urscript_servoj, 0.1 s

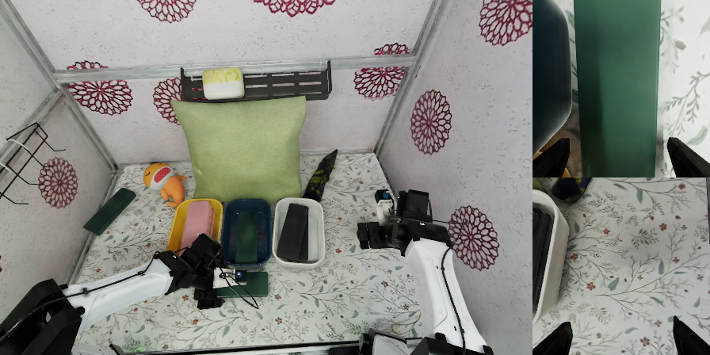R joints -19 69 54 -48 -10 -16, 282 -371 156, 50 1 -87, 0 -100 -1, 85. L joints -41 88 46 -28 8 50, 213 78 34, 13 -32 -94, -99 5 -15, 86. Camera -60 -60 832, 65 -2 -76, -6 -100 -3
servoj([-0.3365, 1.1972, 0.9434, -0.8364, -0.1792, -0.2869]) # right
rq_move(3) # right
servoj([-0.7200, 1.5407, 0.8080, -0.4853, 0.1474, 0.8749]) # left
rq_move(1) # left

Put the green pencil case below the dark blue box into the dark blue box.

rq_move(1) # right
servoj([-0.7207, 1.5627, 0.7950, -0.4638, 0.1327, 0.8704]) # left
rq_move(0) # left
